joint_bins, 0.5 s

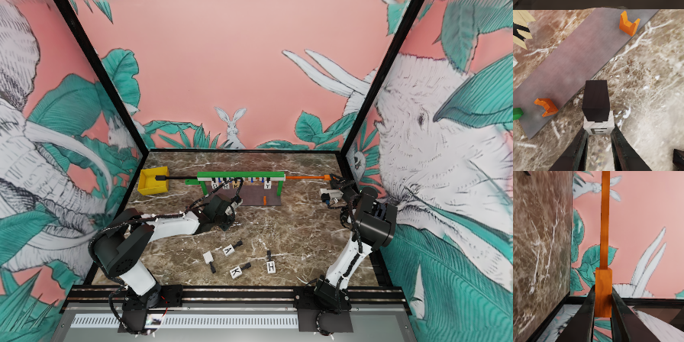R joints -30 115 45 70 -58 -90, 448 -400 158, 88 47 -1, 1 0 100, 18. L joints -45 97 47 -4 -7 6, 311 53 51, 52 -30 -80, -67 -73 -16, 29. Camera -118 -55 897, 63 -1 -78, 0 -100 1

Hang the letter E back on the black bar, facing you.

128 128 128 128 128 128 41 90 157 139 168 58 69 0
